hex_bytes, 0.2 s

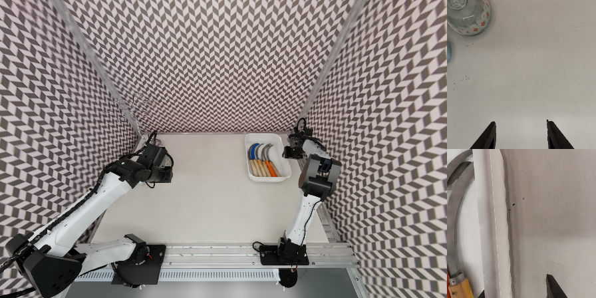R 388 742 543, -13 91 39, 99 15 -2, 39. L -270 595 329, 0 89 45, 100 1 -1, 46. Camera 798, -1 78 63, 100 1 0

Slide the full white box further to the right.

84D7DA6F87FE7F880294680080080080080080082A
